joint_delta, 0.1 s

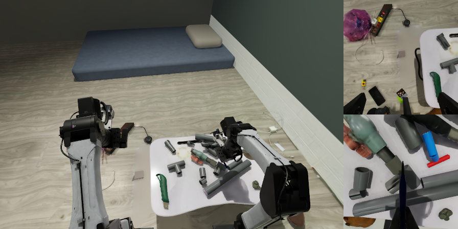R joints 4 91 69 -65 0 -11, 289 -207 115, 7 1 -100, 27 -96 1, 8. L joints 13 76 98 -84 7 12, 274 272 313, 48 -1 -88, -1 -100 1, 95. Camera -103 72 847, 69 -4 -72, -4 -100 2

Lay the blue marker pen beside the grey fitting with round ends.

R336443435506484336496
